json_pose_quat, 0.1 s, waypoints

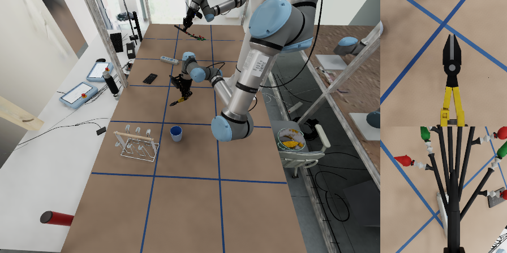R 482 -470 265, 42 37 -83, 48 68 55, 15. L 449 262 140, 12 10 -99, 59 -81 -1, 27. Camera 373 1108 1006, 2 -57 -82, -100 -4 0
{"right": {"position": [0.482, -0.470, 0.265], "rotation": [0.146, 0.309, 0.904, 0.256], "gripper": 0.015}, "left": {"position": [0.449, 0.262, 0.140], "rotation": [0.030, -0.948, -0.310, -0.071], "gripper": 0.027}}

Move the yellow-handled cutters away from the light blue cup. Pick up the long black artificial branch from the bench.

{"right": {"position": [0.465, -0.418, 0.309], "rotation": [0.091, 0.423, 0.811, 0.393], "gripper": 0.000}, "left": {"position": [0.514, 0.177, 0.133], "rotation": [0.020, -0.972, -0.222, -0.073], "gripper": 0.018}}
